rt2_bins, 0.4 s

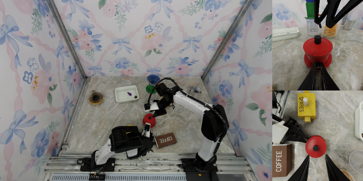R 289 -36 119, -11 45 -88, 97 25 1, 41. L 229 -5 31, 94 -27 -21, -27 -96 1, 13. Camera -120 83 879, 63 0 -78, 0 -100 1

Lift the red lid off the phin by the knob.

0 124 134 117 128 128 128 145 128 128 128 128 128 128 255
